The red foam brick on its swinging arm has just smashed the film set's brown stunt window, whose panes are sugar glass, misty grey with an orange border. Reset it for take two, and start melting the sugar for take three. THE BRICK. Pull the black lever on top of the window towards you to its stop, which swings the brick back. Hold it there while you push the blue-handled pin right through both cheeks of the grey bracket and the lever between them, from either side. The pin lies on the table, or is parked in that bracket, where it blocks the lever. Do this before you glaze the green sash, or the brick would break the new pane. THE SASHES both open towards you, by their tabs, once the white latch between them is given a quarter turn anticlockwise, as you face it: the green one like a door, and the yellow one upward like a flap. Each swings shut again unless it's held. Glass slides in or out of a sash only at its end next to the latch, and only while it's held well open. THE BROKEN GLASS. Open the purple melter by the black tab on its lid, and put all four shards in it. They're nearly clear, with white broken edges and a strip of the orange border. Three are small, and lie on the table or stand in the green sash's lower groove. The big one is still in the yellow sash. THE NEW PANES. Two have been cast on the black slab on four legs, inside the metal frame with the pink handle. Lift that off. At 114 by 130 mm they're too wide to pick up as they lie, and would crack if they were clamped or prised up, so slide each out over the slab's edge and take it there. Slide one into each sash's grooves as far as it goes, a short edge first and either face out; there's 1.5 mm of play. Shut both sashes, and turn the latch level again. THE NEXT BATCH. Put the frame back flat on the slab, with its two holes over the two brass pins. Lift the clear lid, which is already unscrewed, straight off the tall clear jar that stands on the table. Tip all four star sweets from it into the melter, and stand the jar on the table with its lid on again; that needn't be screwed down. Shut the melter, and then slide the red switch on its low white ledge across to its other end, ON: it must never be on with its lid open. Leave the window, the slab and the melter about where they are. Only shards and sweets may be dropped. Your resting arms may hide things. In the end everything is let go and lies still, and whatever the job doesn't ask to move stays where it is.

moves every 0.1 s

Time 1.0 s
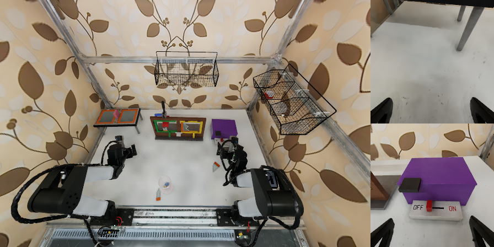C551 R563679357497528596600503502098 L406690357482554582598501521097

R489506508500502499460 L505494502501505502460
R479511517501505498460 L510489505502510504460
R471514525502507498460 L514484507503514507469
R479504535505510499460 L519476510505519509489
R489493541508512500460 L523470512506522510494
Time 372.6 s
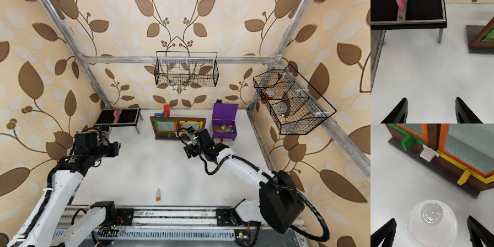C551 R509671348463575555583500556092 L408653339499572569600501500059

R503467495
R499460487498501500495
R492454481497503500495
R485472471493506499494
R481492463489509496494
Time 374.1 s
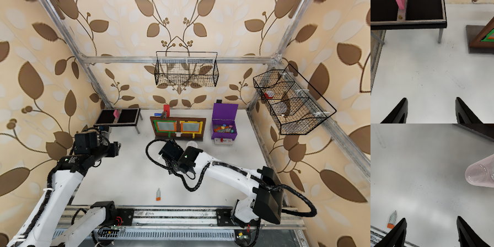C551 R487667318479591535592506540064 L408653339499572569600501500059

R490510478492512496494
R490511477491512495494
R484515472490513495495
R488511477492509495500
R490514476491510495500
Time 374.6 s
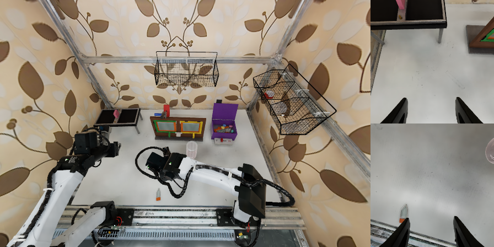C551 R480673308486595528595505529056 L408653339499572569600501500059

R488515475490511496500
R482519470488512495500
R487516474490509496500
R488516474490509496500
R488516473489510495500
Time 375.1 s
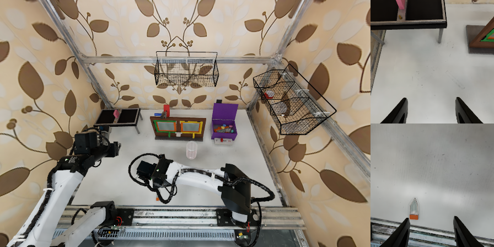C551 R473681300491598519598505519056 L408653339499572569600501500059

R484518470488510495500
R488517473490508495500
R493514476491508495500
R494510480492508495500
R493509482492507495500
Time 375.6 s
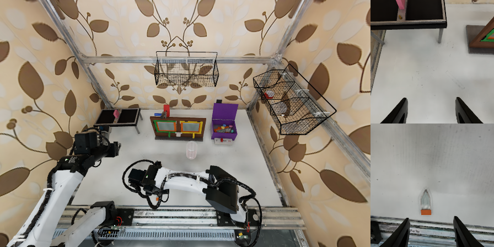C551 R466687292494599509599505510056 L408653339499572569600501500059

R495509483493505495500
R499508484494504495500
R500506486495504495500
R500505487495504495500
R500505489496503495500
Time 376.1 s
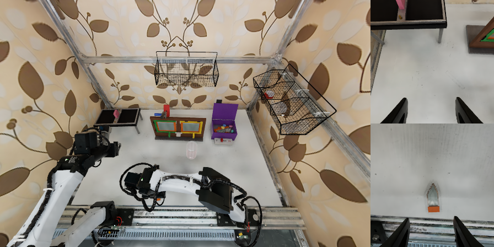C551 R463690288495600504600504506056 L408653339499572569600501500059

R501506489496503495500
R502505489496502495500
R503504491496502495500
R504502493497501495500
R505501494498501495500
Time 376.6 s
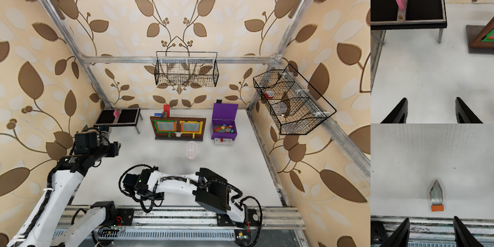C551 R462692286496600501600504504056 L408653339499572569600501500059

R506500495499501495500
R506500495499501495500
R506501495499501495500
R506501496499500496500
R506501496499500495500
R507501496499500495500
R506501496499500495500
R506501496499500495500
R506501496499500495500
R506501496499500495500
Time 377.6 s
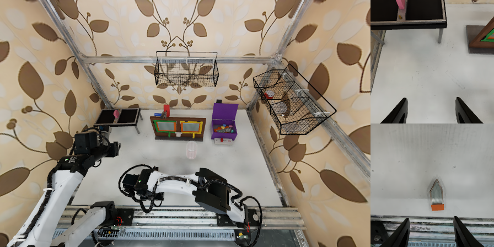C551 R462691286497600501600503503056 L408653339499572569600501500059

R506501496499500496500
R506501497499500496500
R506501498499500497500
R504500498
R503500499
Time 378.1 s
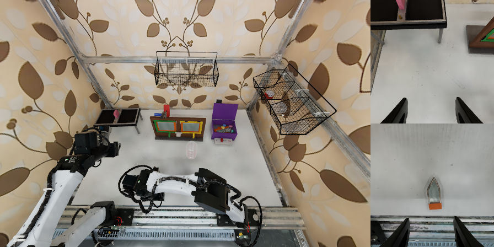C551 R463692285499600500600501504056 L408653339499572569600501500059

R503500499
R503500499
R502500499
R502501499
R502501499
R502501499
R502500499
R502500499
R502503499500499499500
R502506499500498499500
R502508499500497499500
R503511498500495499500
R503514498500494499500
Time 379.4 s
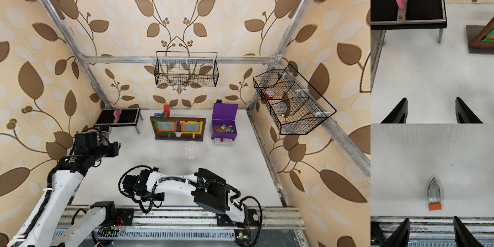C551 R463692285499600500600501505056 L408653339499572569600501500059

R504514498500494499500
R503514499500494499500
R502514499500494499500
R502513499500495499500
R503514499500496499500
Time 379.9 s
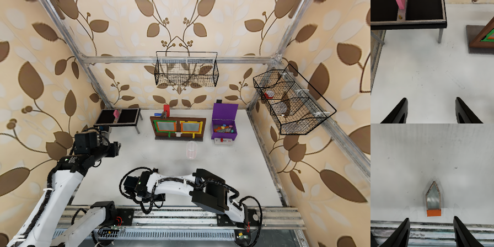C551 R463696285500600500600500509056 L408653339499572569600501500059

R503514499500497499500
R502513499
R502514499
R502514499
R503513499
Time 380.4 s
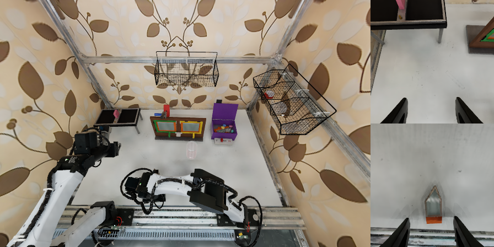C551 R463699285500600500600500510056 L408653339499572569600501500059

R503514499
R503514499
R503513499
R503514499
R500500500500500500500
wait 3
R500501500
R500502500
R500502500500500500495
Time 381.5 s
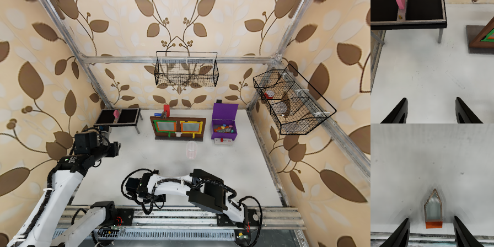C551 R464700285500600500600500510055 L408653339499572569600501500059

R500502500500500500495
R500502500500500500492
R500502500500500500492
R500502500500500500492
R500502500500500500492
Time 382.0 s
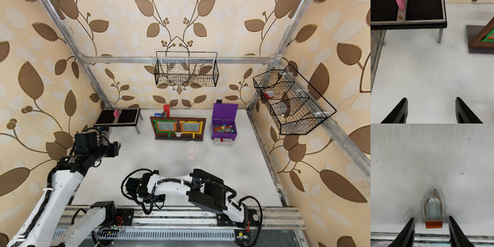C551 R464700285500600500600500510041 L408653339499572569600501500059

R500502500500500500492
R500502500500500500492
R500502500500500500492
R500502500500500500492
R500502500500500500492
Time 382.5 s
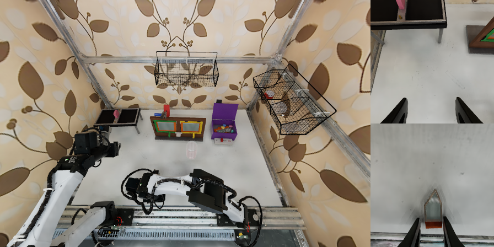C551 R463700285500600500600500510027 L408653339499572569600501500059

R500502500500500500492
R500502500500500500492
R500502500500500500492
R500502500500500500495
R500502500500500500495
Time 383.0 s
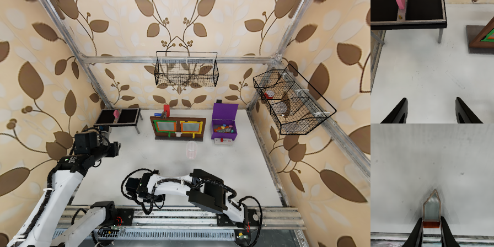C551 R463700285500600500600500510022 L408653339499572569600501500059

R500502500500500500506
hold
R501491500
R501480499
R500469500
R500459500
R502465499
R505473499
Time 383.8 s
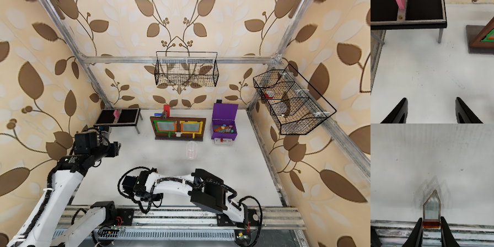C551 R462695285499600500600501510022 L408653339499572569600501500059

R507480498
R505481499
R503481499
R502481499
R502481499
R502481499
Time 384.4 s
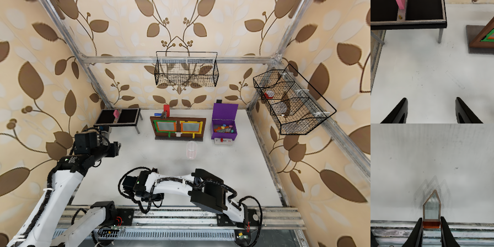C551 R463695285501600500600499510022 L408653339499572569600501500059

R502481499
R501481500
R499483500
R499489500
R500495500
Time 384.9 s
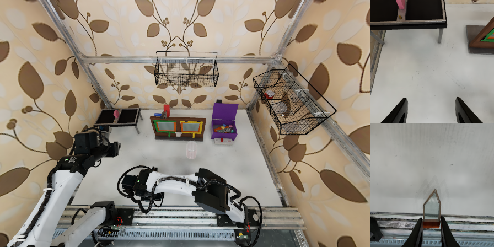C551 R463691285500600500600500510022 L408653339499572569600501500059

R500498500
R499498500
R499498500
R499498500
R499498500
R499498500
R499498500
R499498500
R499498500
R499498500
R499498500
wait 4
R513497508502500500500
R526496515504501500500
R538496522506501500500
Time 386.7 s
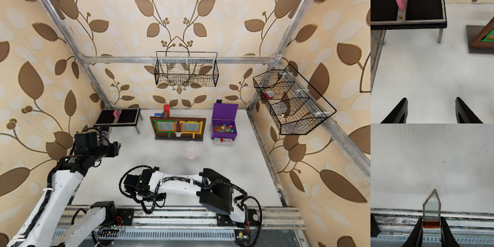C551 R468688285499600500600501509022 L408653339499572569600501500059

R528500521506501500500
R526502526507500500500
R528505527508500499500
R537505528509499498500
R527503524508500499500
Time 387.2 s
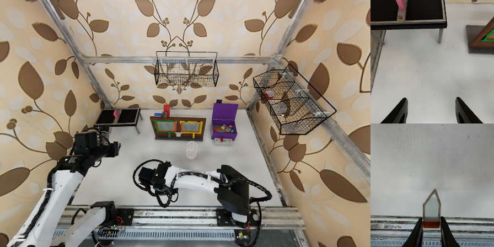C551 R480686292499600506600500506022 L408653339499572569600501500059

R526501525508499499500
R529503526508499499500
R539504529509499498500
R530504525508500498500
R528502525508499498500
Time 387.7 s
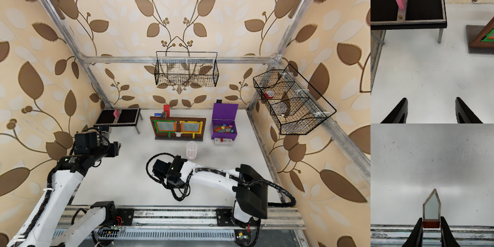C551 R492683300498599513600502504022 L408653339499572569600501500059

R529503526508499498500
R539504527509499497500
R530503523508499497500
R529502523508499498500
R531503525508498497500
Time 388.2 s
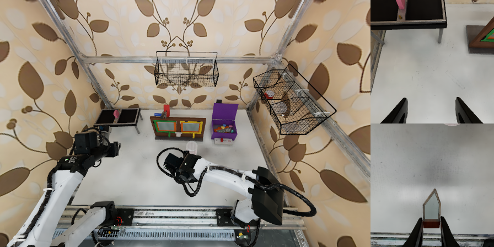C551 R503681306497598519600502503022 L408653339499572569600501500059

R540504527508499496500
R530503524507499496500
R528502523507498497500
R531503524507498496500
R539503527508499496500
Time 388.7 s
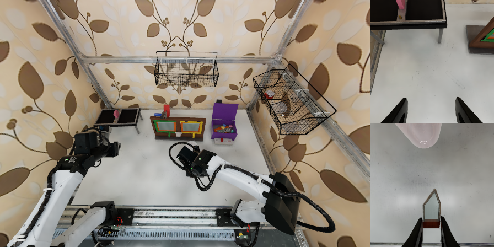C551 R515679314498597525600502501022 L408653339499572569600501500059

R541501532509499496500
R538500534509498496500
R535501535509498496500
R533501537509497496500
R531501539509497496500
